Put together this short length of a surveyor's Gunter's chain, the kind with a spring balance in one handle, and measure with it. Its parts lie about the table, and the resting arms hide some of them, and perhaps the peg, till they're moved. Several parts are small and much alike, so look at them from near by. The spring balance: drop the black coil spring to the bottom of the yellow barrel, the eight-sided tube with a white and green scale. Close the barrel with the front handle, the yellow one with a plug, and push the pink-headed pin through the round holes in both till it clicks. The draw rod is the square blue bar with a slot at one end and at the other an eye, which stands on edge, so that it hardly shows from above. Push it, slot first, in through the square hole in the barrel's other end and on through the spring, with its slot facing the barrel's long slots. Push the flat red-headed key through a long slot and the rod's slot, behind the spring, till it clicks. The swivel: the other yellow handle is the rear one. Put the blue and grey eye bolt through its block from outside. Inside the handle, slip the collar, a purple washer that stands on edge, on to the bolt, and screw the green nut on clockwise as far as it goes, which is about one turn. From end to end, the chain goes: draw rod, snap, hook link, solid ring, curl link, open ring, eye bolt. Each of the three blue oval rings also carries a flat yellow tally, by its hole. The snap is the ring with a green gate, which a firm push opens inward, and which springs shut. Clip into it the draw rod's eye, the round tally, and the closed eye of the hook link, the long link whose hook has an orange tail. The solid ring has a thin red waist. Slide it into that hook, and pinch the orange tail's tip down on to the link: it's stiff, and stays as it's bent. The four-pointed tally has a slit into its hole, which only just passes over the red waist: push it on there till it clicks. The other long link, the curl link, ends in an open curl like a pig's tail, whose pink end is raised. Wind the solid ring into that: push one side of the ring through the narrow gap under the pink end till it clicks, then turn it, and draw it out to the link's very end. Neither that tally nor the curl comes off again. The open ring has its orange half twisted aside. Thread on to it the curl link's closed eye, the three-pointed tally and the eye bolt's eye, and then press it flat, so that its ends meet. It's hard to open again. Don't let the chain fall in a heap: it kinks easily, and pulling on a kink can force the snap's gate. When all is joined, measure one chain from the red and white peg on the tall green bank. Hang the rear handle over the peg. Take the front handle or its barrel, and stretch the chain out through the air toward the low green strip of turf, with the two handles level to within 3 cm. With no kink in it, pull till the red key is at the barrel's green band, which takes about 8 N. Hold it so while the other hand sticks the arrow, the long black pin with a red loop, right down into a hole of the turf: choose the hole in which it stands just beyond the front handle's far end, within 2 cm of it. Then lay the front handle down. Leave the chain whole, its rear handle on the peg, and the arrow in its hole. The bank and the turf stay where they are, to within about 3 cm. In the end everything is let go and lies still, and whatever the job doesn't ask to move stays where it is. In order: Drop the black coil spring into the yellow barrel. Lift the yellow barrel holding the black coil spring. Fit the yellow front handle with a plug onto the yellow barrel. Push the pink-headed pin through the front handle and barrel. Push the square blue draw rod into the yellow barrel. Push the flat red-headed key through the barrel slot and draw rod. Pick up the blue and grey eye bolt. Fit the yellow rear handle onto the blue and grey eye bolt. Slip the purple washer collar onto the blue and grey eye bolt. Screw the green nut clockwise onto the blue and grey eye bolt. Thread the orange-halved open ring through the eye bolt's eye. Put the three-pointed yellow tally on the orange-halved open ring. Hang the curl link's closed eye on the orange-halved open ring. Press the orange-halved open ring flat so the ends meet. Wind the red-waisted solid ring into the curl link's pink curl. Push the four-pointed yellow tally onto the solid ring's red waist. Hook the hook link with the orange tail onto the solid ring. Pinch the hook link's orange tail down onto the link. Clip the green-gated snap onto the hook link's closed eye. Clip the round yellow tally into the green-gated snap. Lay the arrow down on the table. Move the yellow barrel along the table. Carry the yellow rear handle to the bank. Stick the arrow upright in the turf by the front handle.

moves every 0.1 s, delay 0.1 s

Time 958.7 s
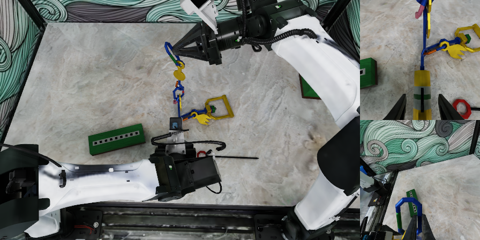C565 R495603342405532494503526597006 L494659307500567574600502499043

hold
hold
L500506504
L500511507
L500511507
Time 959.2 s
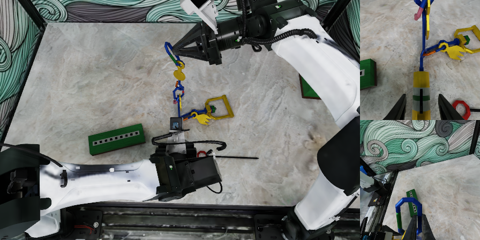C565 R495603342405532494503526597006 L495660308500566575600501499043

L498513507501500500500
L495514508
L493515508
L493512507
